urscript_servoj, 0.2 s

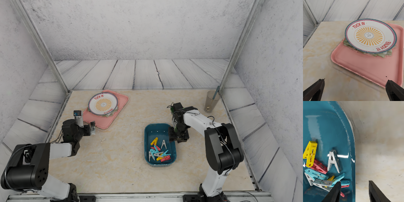R joints 18 100 68 -57 -9 16, 286 -182 62, -2 17 -99, 3 -99 -17, 45. L joints 3 88 26 34 0 1, 390 326 89, 89 5 -45, 4 -100 -2, 93. Camera -153 -57 875, 67 0 -74, -1 -100 0
servoj([0.3122, 1.7510, 1.1804, -0.9879, -0.1597, 0.2715]) # right
rq_move(133) # right
servoj([0.0535, 1.5320, 0.4558, 0.5929, 0.0009, 0.0237]) # left
rq_move(2) # left

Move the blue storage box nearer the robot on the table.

servoj([0.3197, 1.7451, 1.1607, -0.9712, -0.1611, 0.2790]) # right
rq_move(131) # right
rq_move(0) # left
